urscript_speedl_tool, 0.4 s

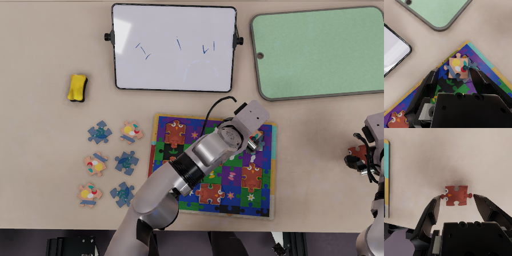R 376 813 138, -8 96 27, 97 1 25, 67. L 119 830 199, 41 84 36, 67 -1 -74, 63. Camera 859, -1 97 24, 100 1 0

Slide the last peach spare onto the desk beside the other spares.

speedl(in_tool([-0.002, 0.002, -0.001, 0.00, 0.00, 0.01]), a=5) # right
rq_move(75) # right
speedl(in_tool([0.001, 0.002, -0.001, 0.00, 0.00, 0.01]), a=5) # left
rq_move(69) # left
